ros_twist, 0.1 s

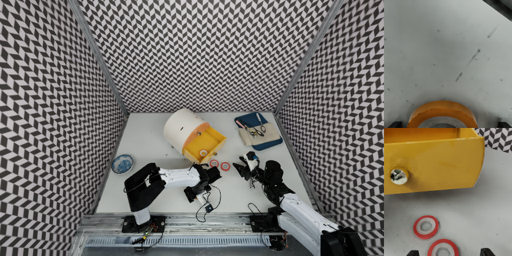R 263 -168 127, 71 63 -31, 65 -76 -3, 51. L 135 49 15, -1 2 -100, -51 86 3, 74. Camera -115 65 882, 63 1 -78, 0 -100 -1

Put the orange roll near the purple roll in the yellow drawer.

right_twist: {linear: {x: 0.000, y: 0.000, z: 0.000}, angular: {x: 0.00, y: 0.00, z: 0.00}}
right_gripper: {position: 0.052}
left_twist: {linear: {x: 0.001, y: 0.003, z: -0.014}, angular: {x: 0.00, y: 0.00, z: 0.00}}
left_gripper: {position: 0.074}
